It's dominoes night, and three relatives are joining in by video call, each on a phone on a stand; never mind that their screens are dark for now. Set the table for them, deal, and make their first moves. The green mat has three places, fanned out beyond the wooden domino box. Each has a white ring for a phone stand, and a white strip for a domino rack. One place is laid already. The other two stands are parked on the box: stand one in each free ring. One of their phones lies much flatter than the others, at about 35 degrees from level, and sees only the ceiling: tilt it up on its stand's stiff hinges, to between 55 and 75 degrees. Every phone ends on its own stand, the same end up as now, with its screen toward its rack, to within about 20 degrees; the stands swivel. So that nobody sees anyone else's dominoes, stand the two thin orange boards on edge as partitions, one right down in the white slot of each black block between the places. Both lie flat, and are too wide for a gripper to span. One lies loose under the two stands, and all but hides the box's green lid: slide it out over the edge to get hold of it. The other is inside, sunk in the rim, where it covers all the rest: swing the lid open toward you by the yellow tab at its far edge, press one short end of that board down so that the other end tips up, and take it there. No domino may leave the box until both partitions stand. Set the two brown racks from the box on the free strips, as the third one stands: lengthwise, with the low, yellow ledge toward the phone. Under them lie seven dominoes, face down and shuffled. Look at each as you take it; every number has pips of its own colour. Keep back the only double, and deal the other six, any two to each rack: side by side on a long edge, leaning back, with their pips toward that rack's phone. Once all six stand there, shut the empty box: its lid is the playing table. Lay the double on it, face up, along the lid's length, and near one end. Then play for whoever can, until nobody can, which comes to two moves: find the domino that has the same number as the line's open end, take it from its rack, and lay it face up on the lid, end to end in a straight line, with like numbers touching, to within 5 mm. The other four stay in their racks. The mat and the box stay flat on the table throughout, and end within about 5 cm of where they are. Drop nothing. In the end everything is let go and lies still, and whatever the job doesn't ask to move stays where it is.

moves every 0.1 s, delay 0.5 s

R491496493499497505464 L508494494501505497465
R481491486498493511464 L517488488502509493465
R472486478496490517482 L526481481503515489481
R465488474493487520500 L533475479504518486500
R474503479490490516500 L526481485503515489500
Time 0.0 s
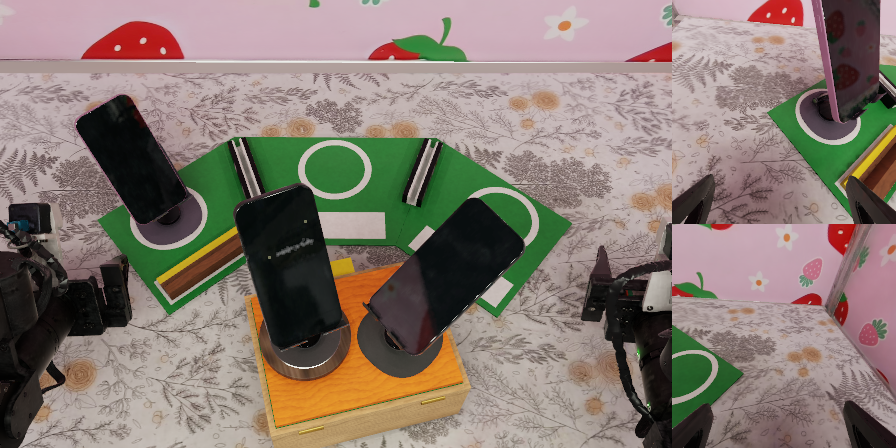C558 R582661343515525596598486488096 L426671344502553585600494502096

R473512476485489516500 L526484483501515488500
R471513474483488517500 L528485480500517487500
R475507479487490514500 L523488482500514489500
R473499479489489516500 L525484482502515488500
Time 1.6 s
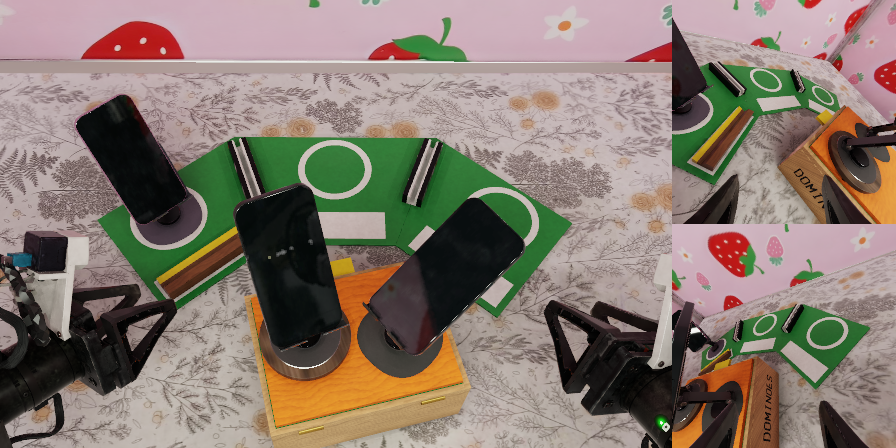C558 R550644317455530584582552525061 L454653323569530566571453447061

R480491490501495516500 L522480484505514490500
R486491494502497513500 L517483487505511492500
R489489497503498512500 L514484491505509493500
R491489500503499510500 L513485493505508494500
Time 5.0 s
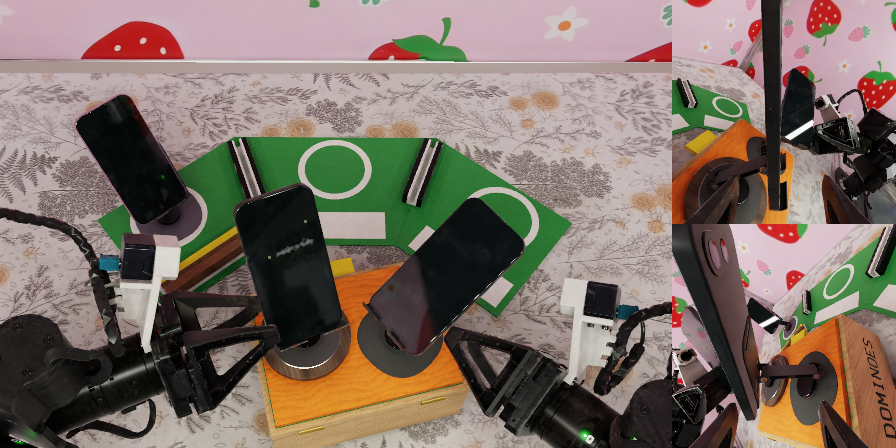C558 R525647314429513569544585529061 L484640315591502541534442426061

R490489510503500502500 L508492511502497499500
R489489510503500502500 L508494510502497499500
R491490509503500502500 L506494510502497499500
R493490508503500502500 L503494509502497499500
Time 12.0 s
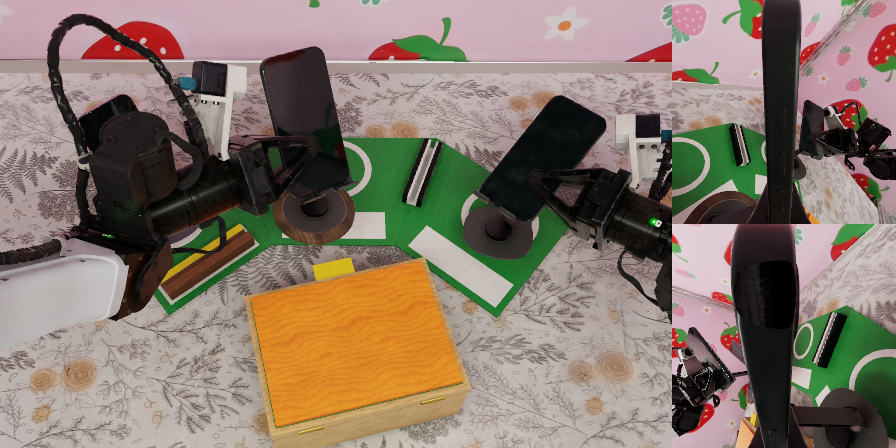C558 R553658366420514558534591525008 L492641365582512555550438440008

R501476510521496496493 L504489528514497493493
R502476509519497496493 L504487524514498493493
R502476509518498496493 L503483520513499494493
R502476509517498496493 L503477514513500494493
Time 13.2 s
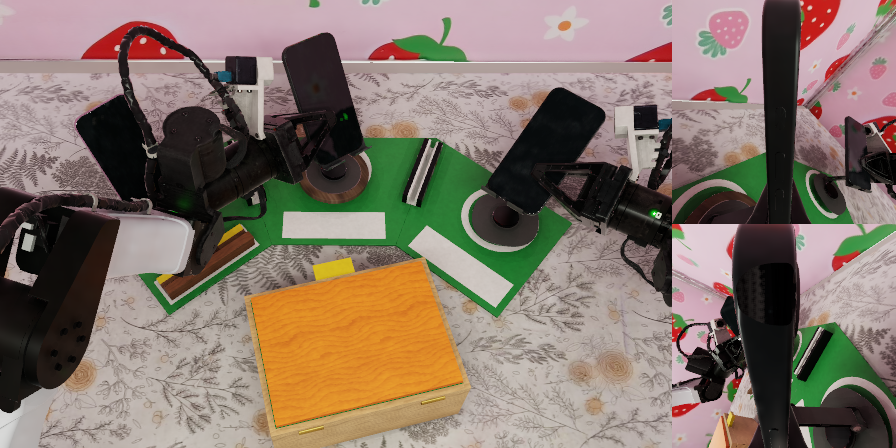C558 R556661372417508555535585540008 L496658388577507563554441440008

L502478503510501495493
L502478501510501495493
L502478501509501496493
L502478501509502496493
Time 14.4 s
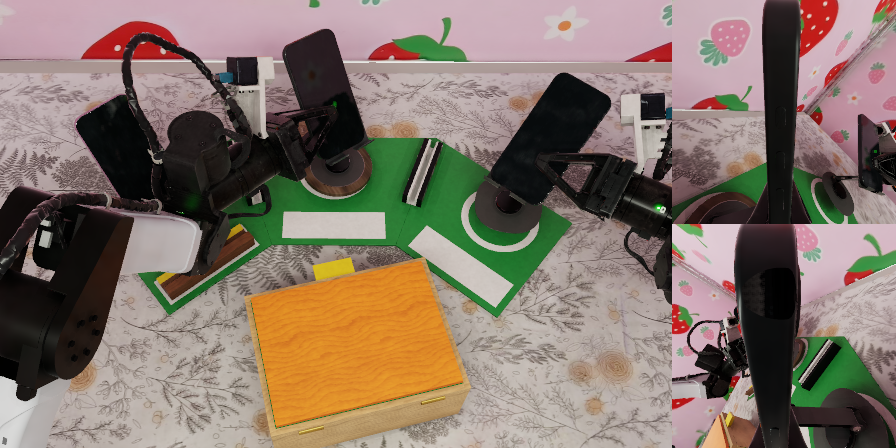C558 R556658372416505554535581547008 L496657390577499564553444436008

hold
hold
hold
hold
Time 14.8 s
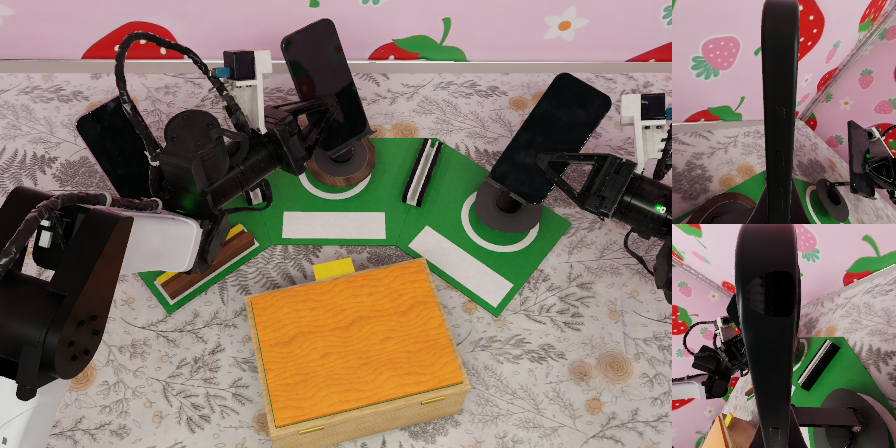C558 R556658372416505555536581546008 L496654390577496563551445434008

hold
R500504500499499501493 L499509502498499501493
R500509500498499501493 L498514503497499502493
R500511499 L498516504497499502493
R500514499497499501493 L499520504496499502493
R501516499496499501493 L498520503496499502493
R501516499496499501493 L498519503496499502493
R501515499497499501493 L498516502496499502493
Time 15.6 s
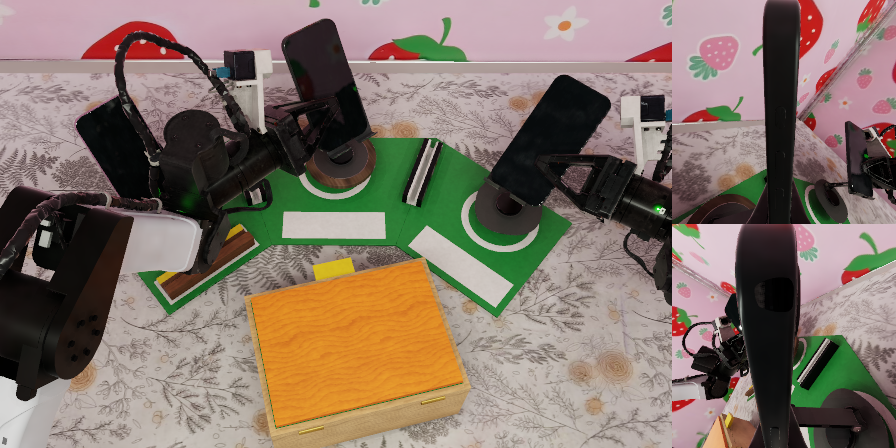C558 R556659372417506555535582545008 L496655390577496563551445434008

R501516499497499501493 L498512502497499502493
R501517499496499501493 L498510502
R501516499497499501493 L498508502
R501513499 L498508502
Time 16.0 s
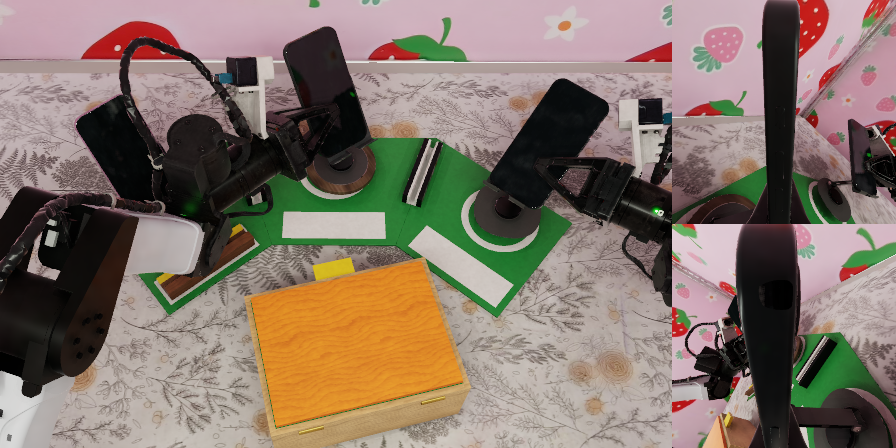C558 R556661372417506555535583543008 L496659390577498563551444435008

R501510499 L498508502
R501508499 L498508502
R501507499 L499508502
R501507499 L499508501
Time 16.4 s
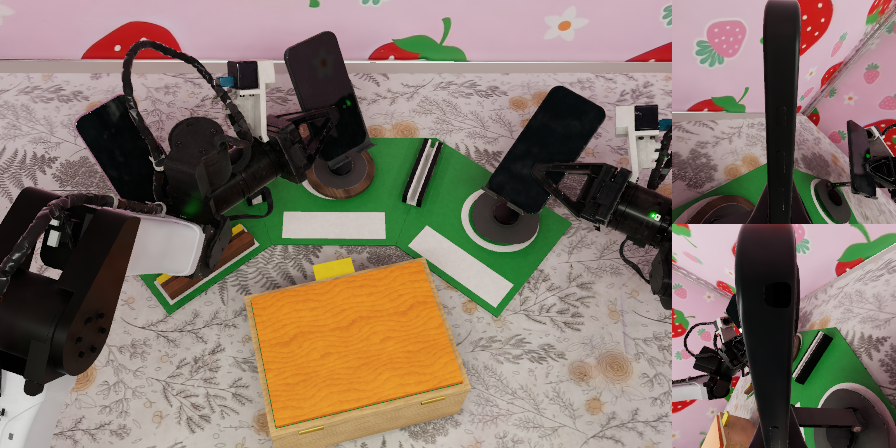C558 R556663372417507555535584541008 L496659390577499563552443436008

R501507500 L499508500
R500506500 L499508500
R500505500 L499508500
R500505500 L499508500
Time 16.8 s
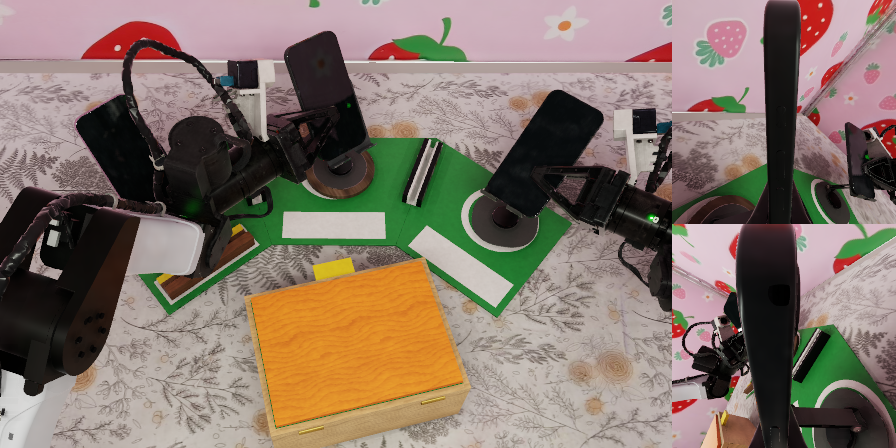C558 R556664372417508555534585541008 L496659390577499563552444436008

R500505501 L499507500
R500504501 L499507500
R500504501 L499508500
R500504501 L499507499
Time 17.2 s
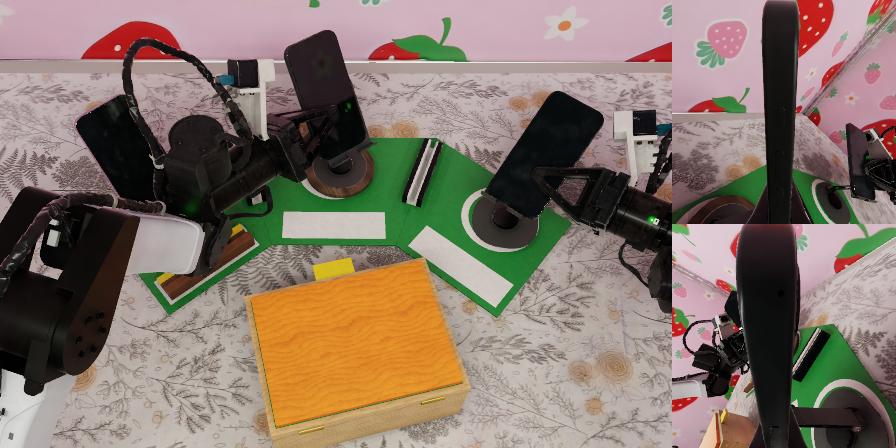C558 R556665371416507554534584542008 L496659390577499563552444436008

R500504501 L499507499
R500504500 L499507500
R500504500 L499507500
R500504500 L499507499
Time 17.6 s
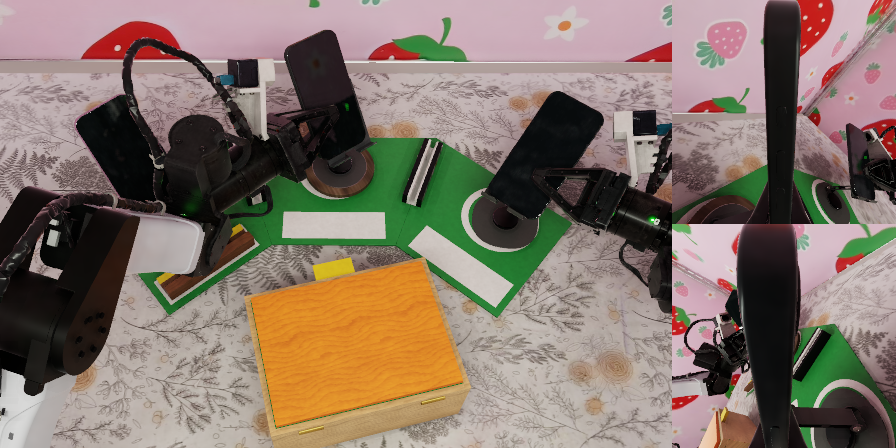C558 R556665371416506553533584543008 L496659391577499563552444436008

R500503500 L499506499
R500503499 L500506499
R500503499 L500506499
R500503499 L500506499
R500503499 L500506499
R500502500 L500505499
R500502500 L500505499
R500502500 L500505499
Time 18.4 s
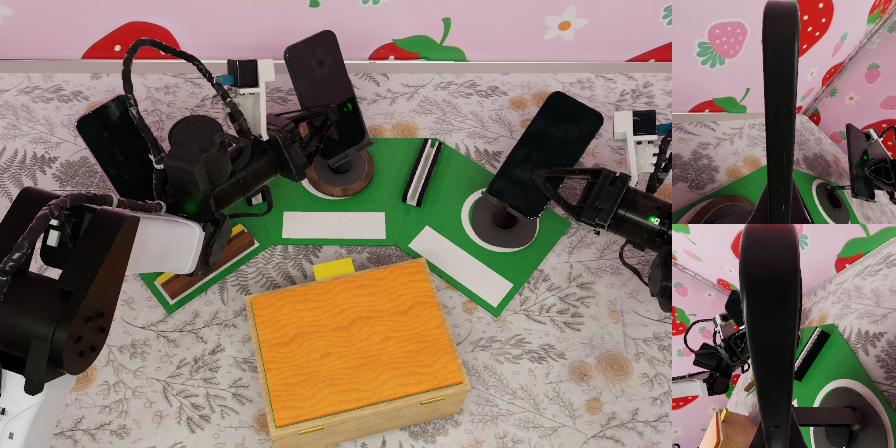C558 R557665371416507553533584542008 L496660391577499564552444436008

R499503497502501497493 L500504499499500500525
R497503495505501494493 L500504499499500500525
R495504493508501491493 L500502499499500500518
R494504491510501489493 L502491500
R493504491511502488493 L499490496
R493505491512502488493 L495493492
R493505492512502488493 L491495488
R493506492511501489493 L489493488
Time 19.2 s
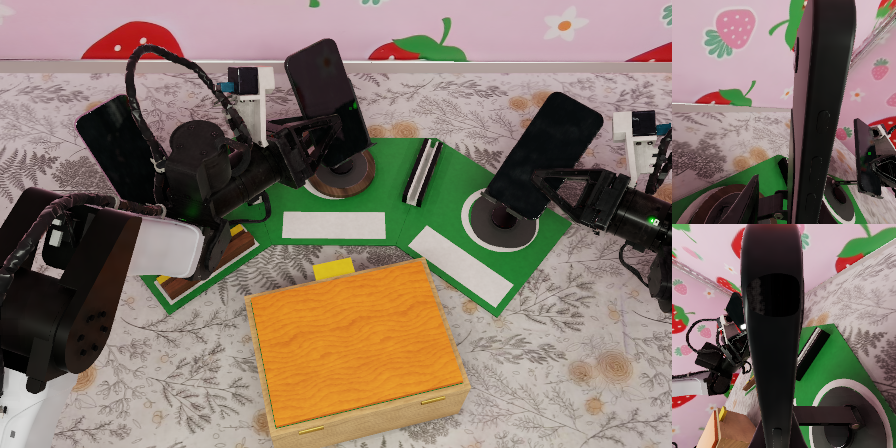C558 R556665370416507553536581546008 L496664390577502564554443438032

R495505495508502491493 L490487493503500498500
R495505495508502491493 L492480499504499498500
R494505494509502490493 L494475503505499497500
R493506494510503489493 L496475503505499497500
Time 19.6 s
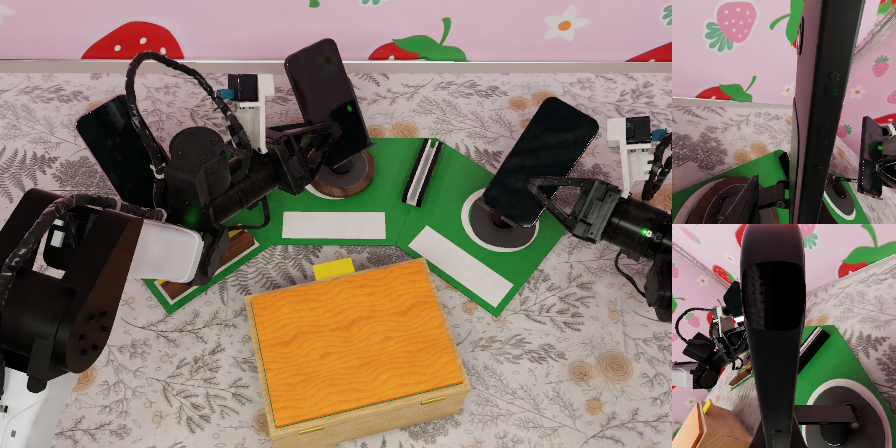C558 R554666368417509554544571555008 L495667387578504563553442438032

R493507494510503488493 L497475503505499498500
R495505496507503491493 L497474503505499498500
R495506496507502491493 L497475502505500498500
R495506495508502491493 L499477502504500498500
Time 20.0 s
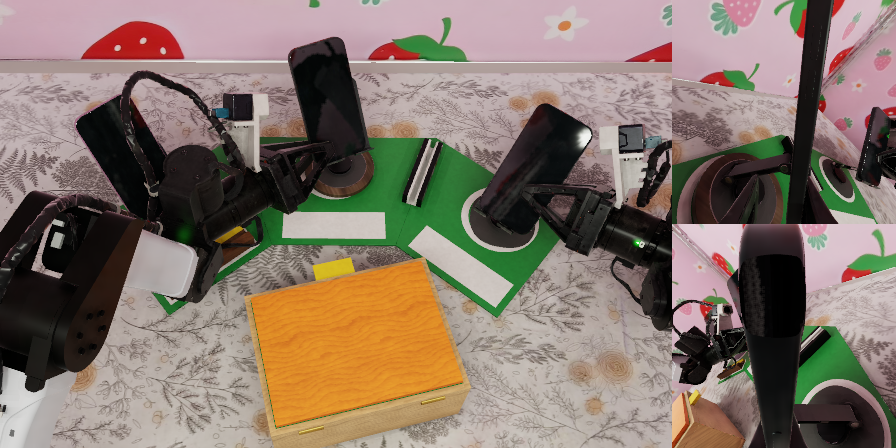C558 R553667366417511555549562562008 L493670385578505563553441439032

R496505496506503492493 L502483500503501498500
R497504497504503494493 L505492498
R498503499501502497493 L505498498
R499502499 L505499498
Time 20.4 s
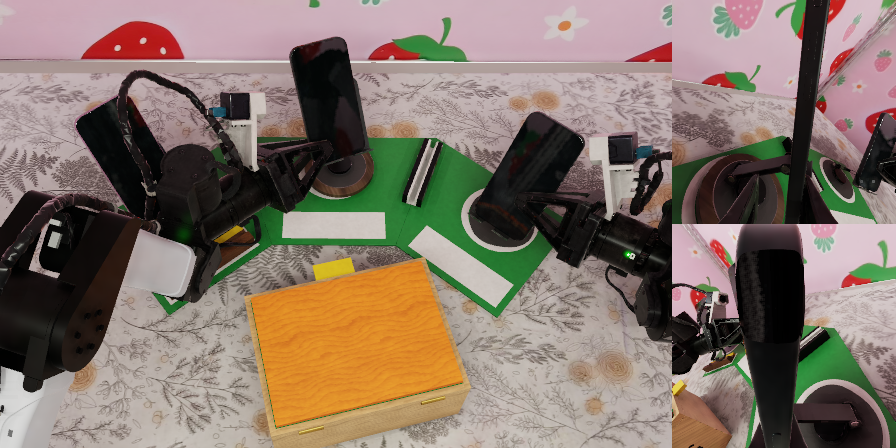C558 R551668365418512556553552566008 L492668386577504564554442439032

L503499499
L502500499
hold
hold
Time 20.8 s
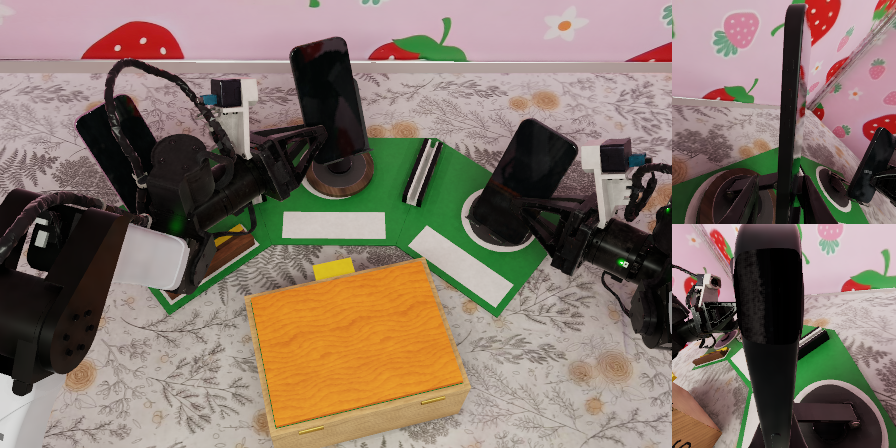C558 R551669364419513557556545569008 L491664387576501564553443438032

hold
hold
hold
R500500499498502500527 L500502503500501501500
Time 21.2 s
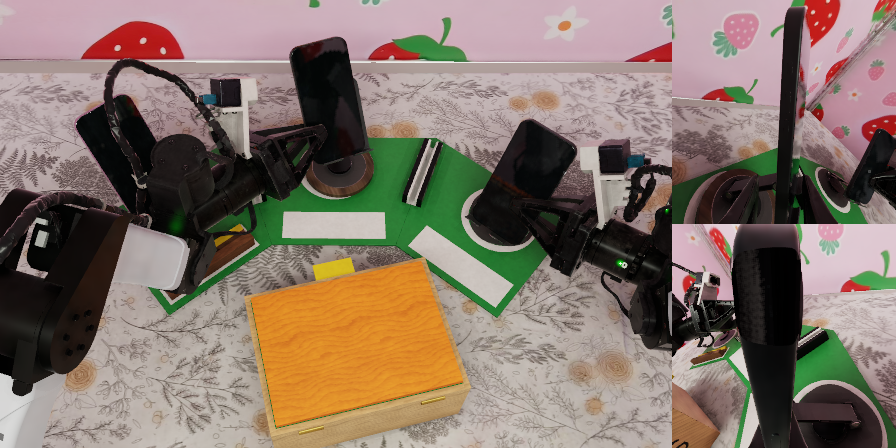C558 R550669364419513558557544570008 L491663387576501564553443438032

R500500499498501500527 L500502507501502501500
R500498499499500500519 L500502509501503501500
R498489502504498501500 L500507509500504502500
R503483498506498501500 L499517508498504503500
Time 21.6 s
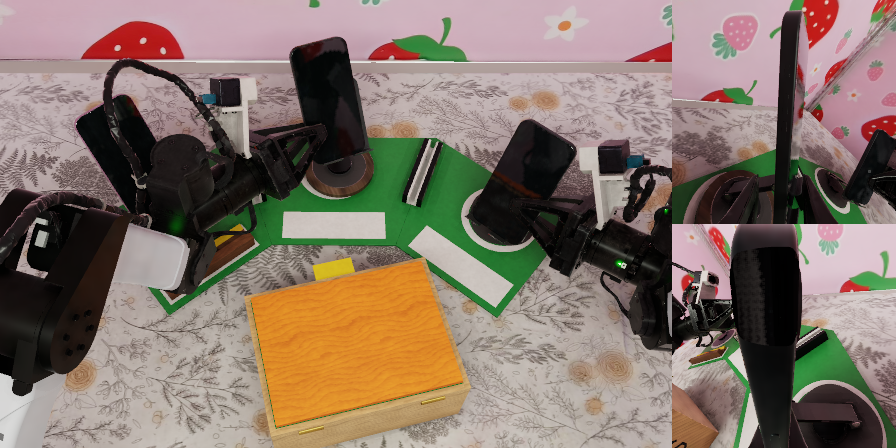C558 R550670364420514558558544569011 L491663387577500564553443437032

R509480494506498501500 L497525509496504504500
R513478489506498500500 L496528510495503504500
R516477487505497500500 L496527510495503504500
R517480486505497500500 L497525507496503504500
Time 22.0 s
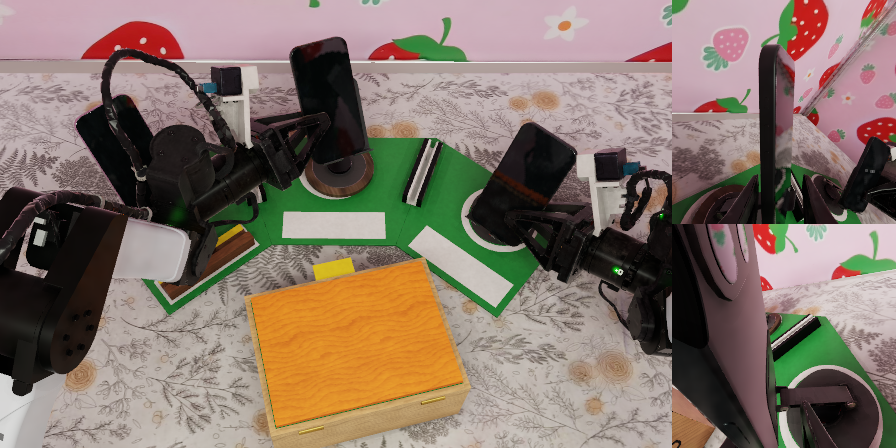C558 R551673364422518560560548564034 L493657389579495562550446432032

R516483484504496500500 L497524504496502504500
R516486482503496501500 L498524502495501504500
R516486481503495501500 L498524501495500503500
R516486483503495500500 L498523501495500503500
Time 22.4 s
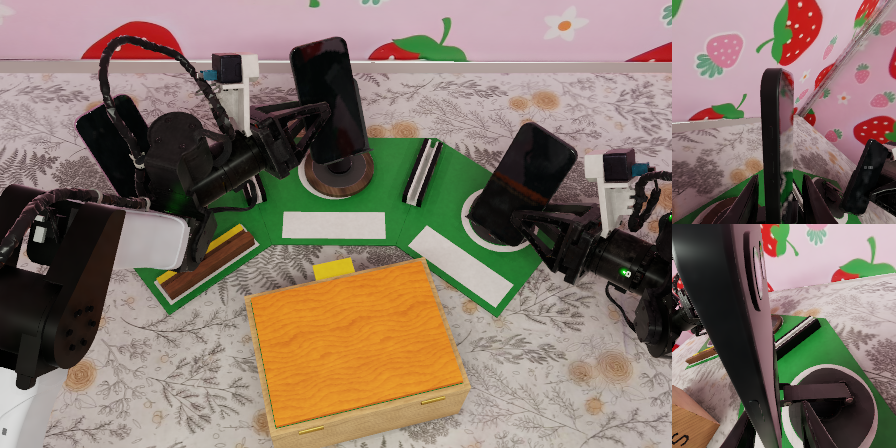C558 R555669362423517561561547564034 L492658392580495559548447431032

R514487484503495500500 L498522501496500503500
R511489485503495500500 L498520501496500503500
R506492487502495501500 L498514501497500502500
R505493489502495501500 L497508502
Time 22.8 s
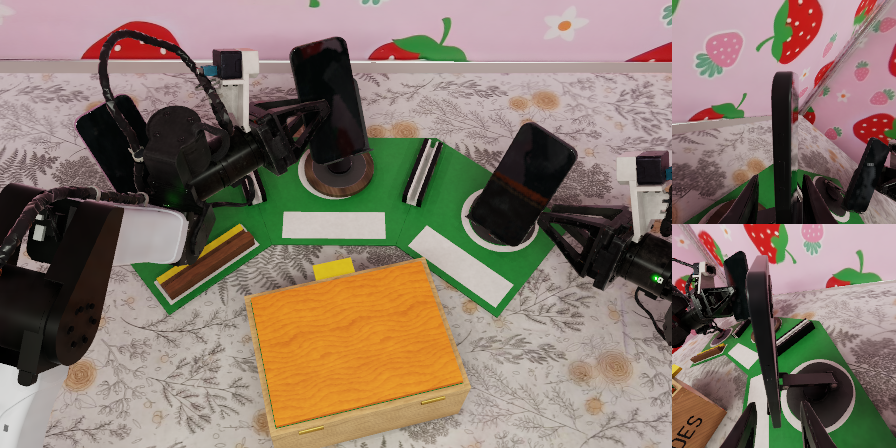C558 R561666358423517562561547564034 L492658392581496558548447430032

R504492490502496501500 L497507502
R506490490503496501500 L497507502
R506489490504496500500 L497507502
R506490490504496500500 L497507502
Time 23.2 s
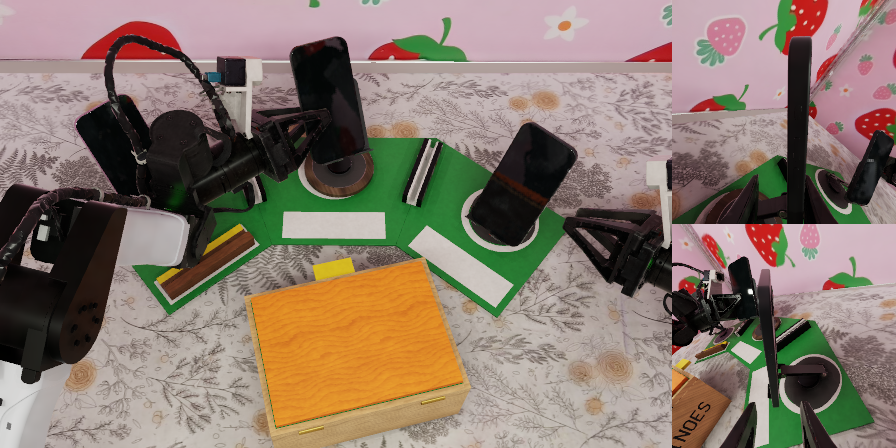C558 R566665355423517561561546564034 L493662391582499557548446430032

R504491491503496501500 L497506502
R502492493503496501500 L497506502
R500492494503496501500 L498506501
R499492495503496501500 L498505501
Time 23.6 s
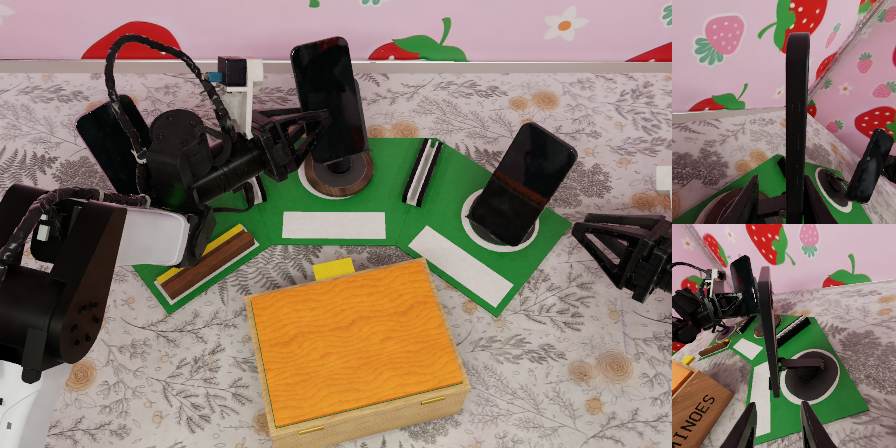C558 R568664354422517561561547564034 L493662391582499557547447430032

R500491496504497501500 L498505501
R500491496504497500500 L498505501
R500491496504497500500 L499504501
R500492497504497500500 L499504500
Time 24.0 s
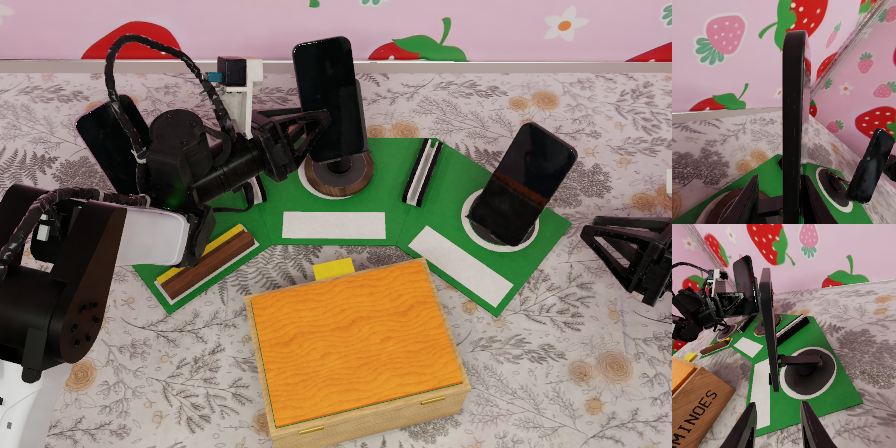C558 R569664353422517560560547565034 L492662392582499557548447430032

R499495498502498501500 L499504500
R499498499 L499503500
L500503500
hold
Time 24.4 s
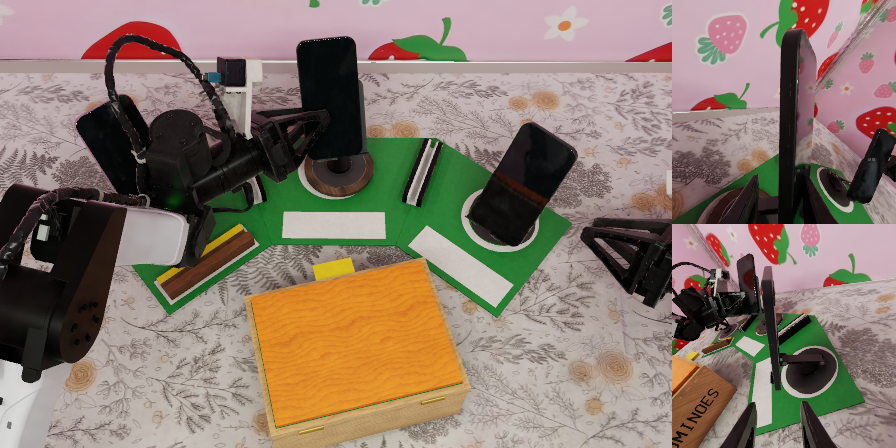C558 R569663352421516560560546566034 L492662392582499557548446431032

hold
hold
hold
L501499498
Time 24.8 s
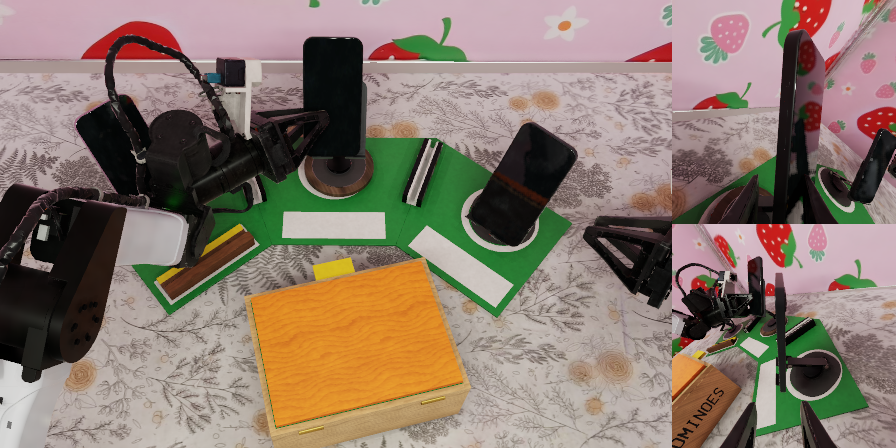C558 R569662351420515558558545568034 L492663392582500558549446431032

L501498498
L502497498
L503497497
L503496497
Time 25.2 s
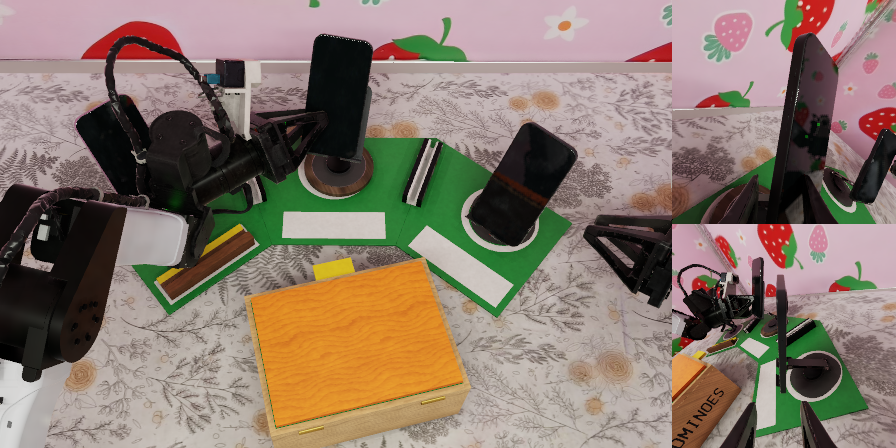C558 R569662352420514558558545568034 L491664392581501558549446432032

L503496497
L503494498
L503493498503502499500
L503493498503501499500
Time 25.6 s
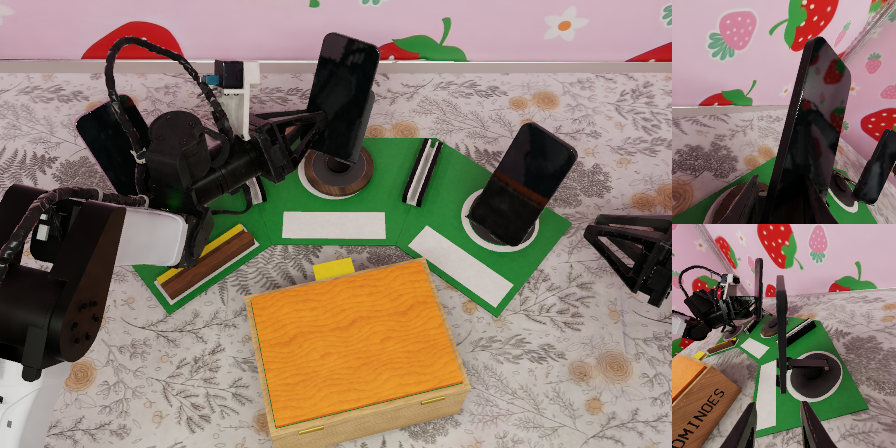C558 R569662352420514558558545568034 L491664393581502559550445433032

L503494499
L505492499503501499506
L507491499502501499506
L505490498
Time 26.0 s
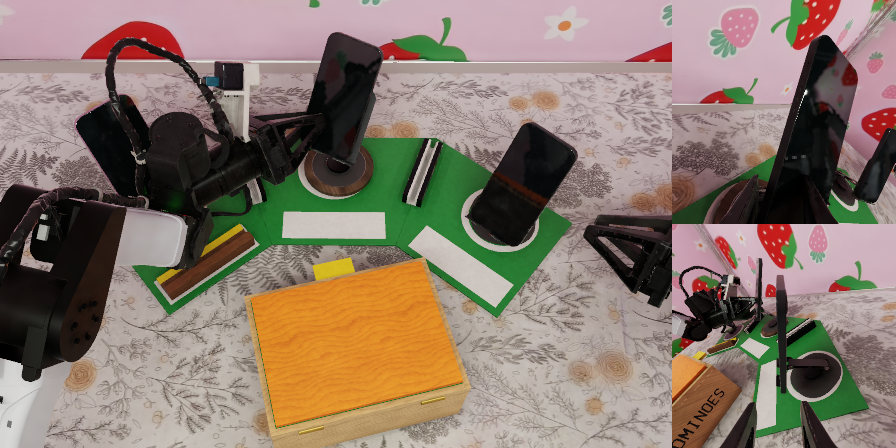C558 R569662351420514558558545568034 L491665392581502559550444433032

L502490497
L502490495
L501490494
L501491493
L500491493
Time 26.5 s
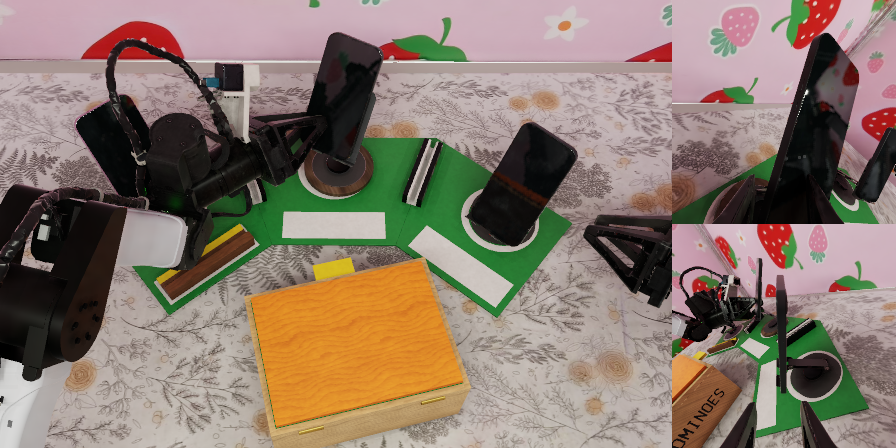C558 R569662351420514558558545568034 L491665392581502559550444434037

L500490492
L500489493
L501488495
L501486497
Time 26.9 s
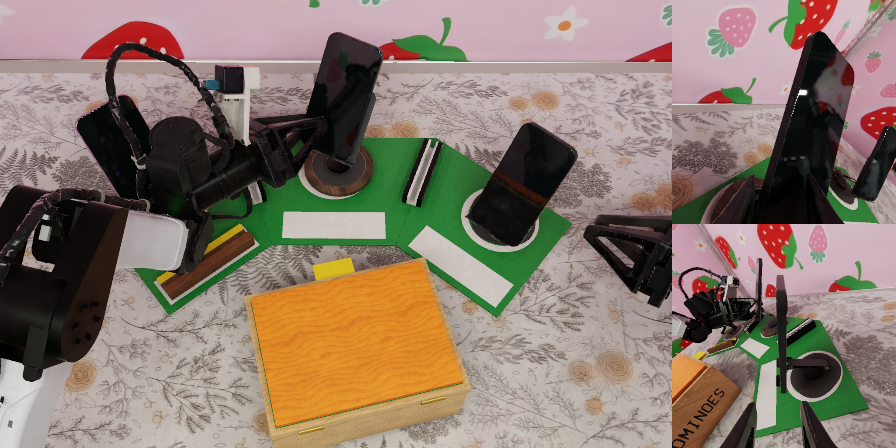C558 R569662352420514558558545568034 L491666391581501559549445433037

L501482499503500499500
L501480500504500499500
L501479501504500499500
L501479501504500499500
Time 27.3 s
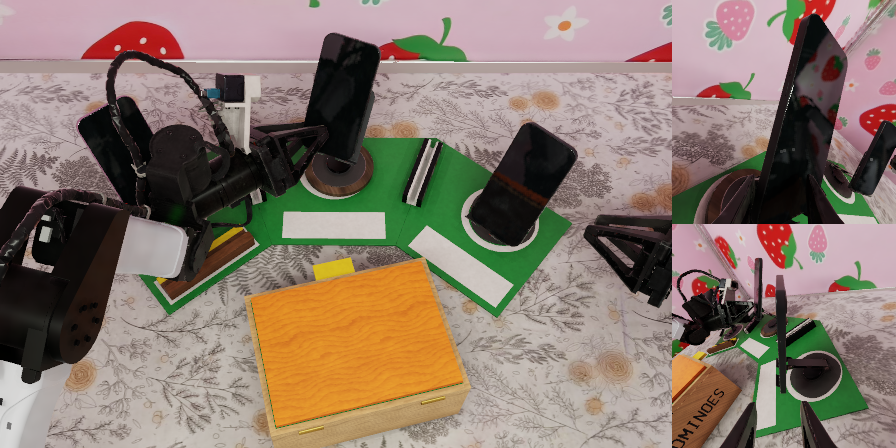C558 R569662352420514559558545568034 L491667389581503558550444434037

L501479501504500499500
L501480501504500499500
L501482501504500499500
L501487501503500499500
L500493501
L500497500
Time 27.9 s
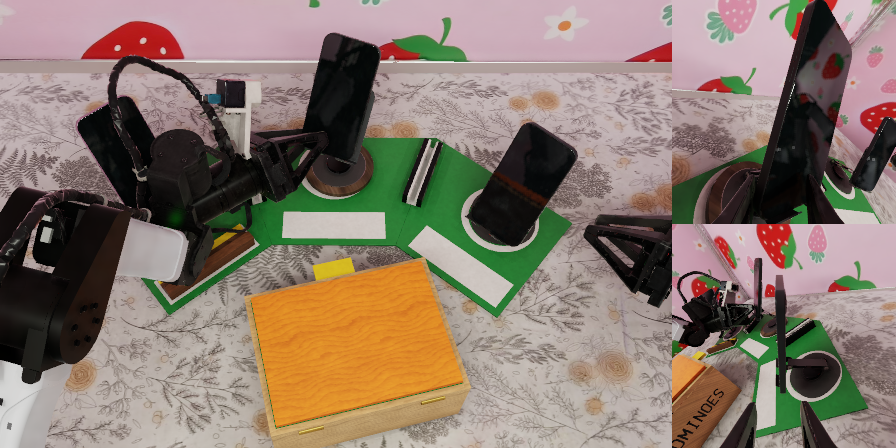C558 R569662352420514559558545568034 L491667388581503558550444434037

L500498500
L500498500
L500498500
hold
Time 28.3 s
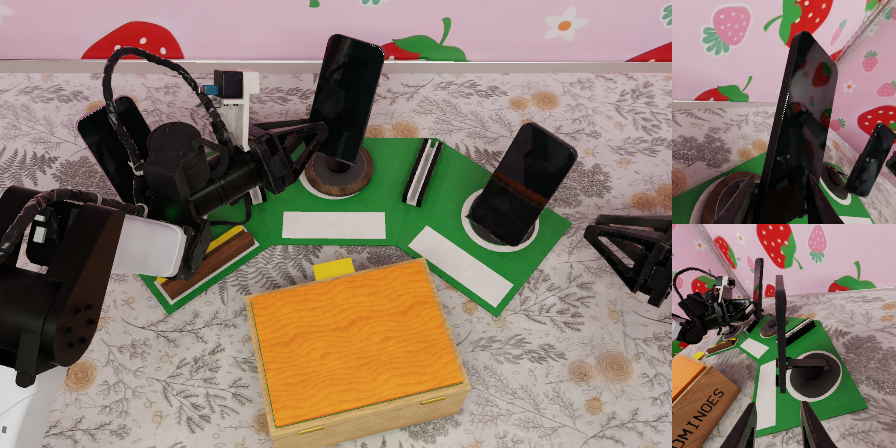C558 R569662352420514559558545568034 L491664389581501559549445433037

hold
hold
hold
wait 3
L503499502
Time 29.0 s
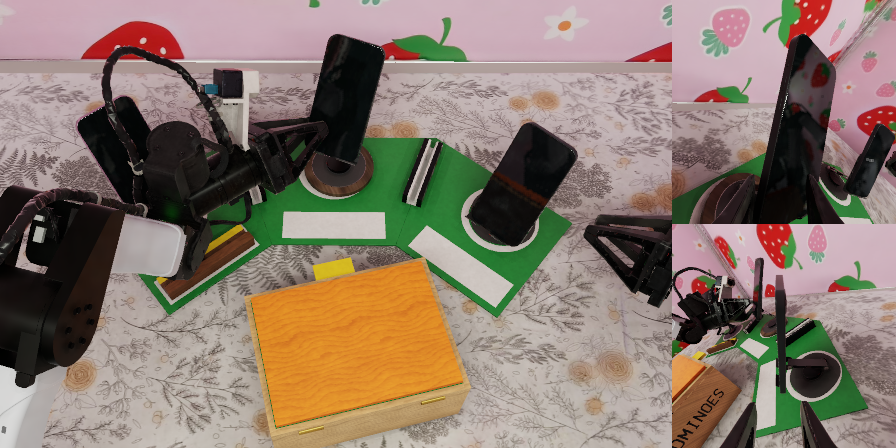C558 R569662352420514559558545568034 L491663389581501559549445432037

L506499504
L507498506
L509497506
L508501502
L507506498497501501500
L505508495497501501500
L505508492497501501500
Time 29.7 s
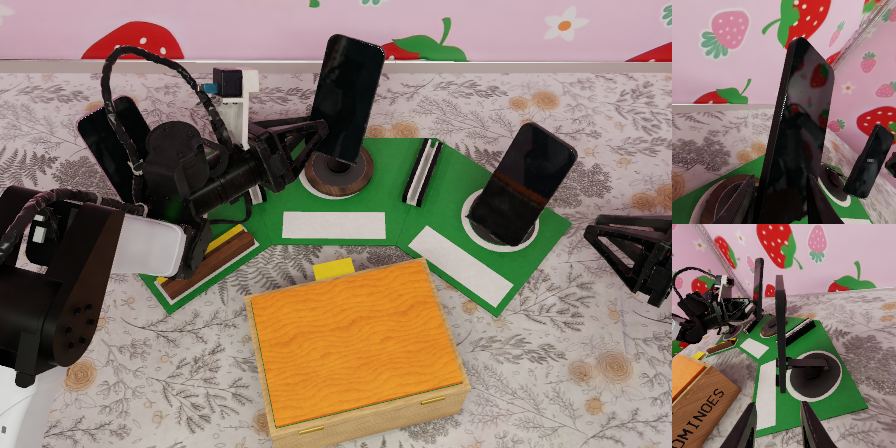C558 R569662352420514559558545568034 L491662389581499559549446432037

L505507490497501501500
L505506489497501501500
L505505492
L506504494
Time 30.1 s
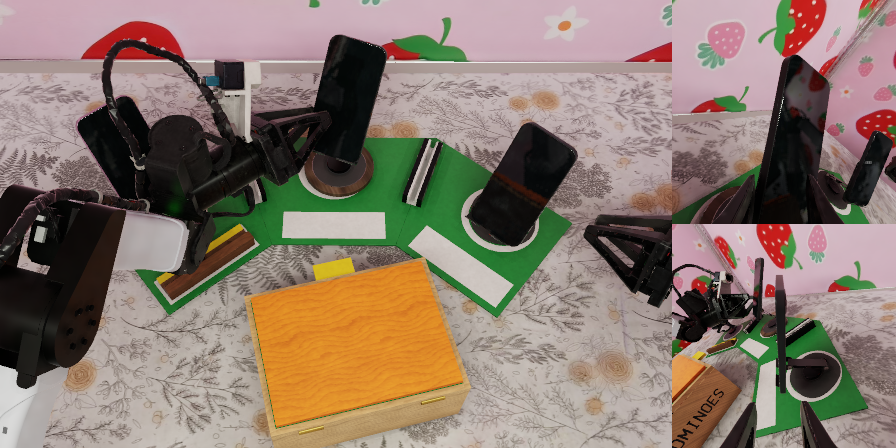C558 R569662352420514559558545568034 L492660390581498559549447431037

L506504495
L506504495
L506505495
L506504495
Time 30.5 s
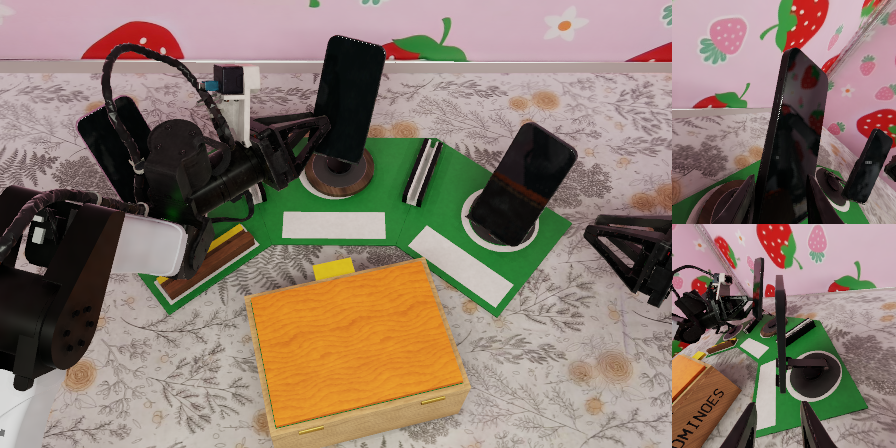C558 R569662352420514559558545568034 L492661388580500560550446433037

L505504495
L504504496
L503504498
L501504499
L500504499
L500503499
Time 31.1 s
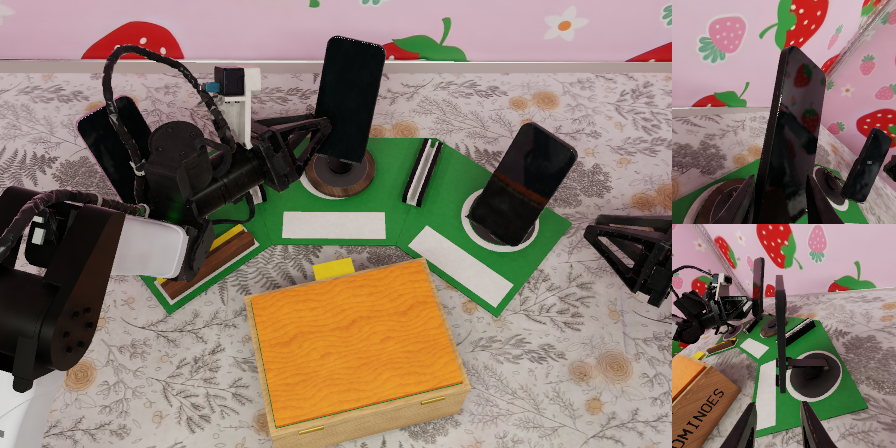C558 R569662352420514559558545568034 L493661387580500560550446432037

L500503500
L500504499
L500503499
L500503500
